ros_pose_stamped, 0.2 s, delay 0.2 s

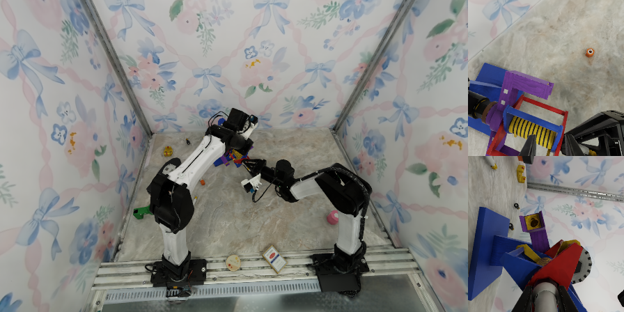R 396 31 149, 60 80 -6, -7 12 99, 21. L 424 38 246, 53 -38 -76, -66 -75 -8, 24. Camera -123 113 859, 62 -3 -78, -5 -100 1
right_pose: {position: {x: 0.3959, y: 0.0315, z: 0.1494}, orientation: {x: 0.184, y: 0.703, z: 0.637, w: 0.257}}
right_gripper: {position: 0.0212}
left_pose: {position: {x: 0.4238, y: 0.0377, z: 0.2460}, orientation: {x: 0.873, y: -0.344, z: 0.336, w: 0.087}}
left_gripper: {position: 0.0244}

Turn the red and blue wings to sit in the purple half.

right_pose: {position: {x: 0.3977, y: 0.0298, z: 0.1475}, orientation: {x: 0.191, y: 0.704, z: 0.632, w: 0.262}}
right_gripper: {position: 0.0000}
left_pose: {position: {x: 0.4276, y: 0.0445, z: 0.2405}, orientation: {x: 0.930, y: -0.175, z: 0.286, w: 0.149}}
left_gripper: {position: 0.0243}
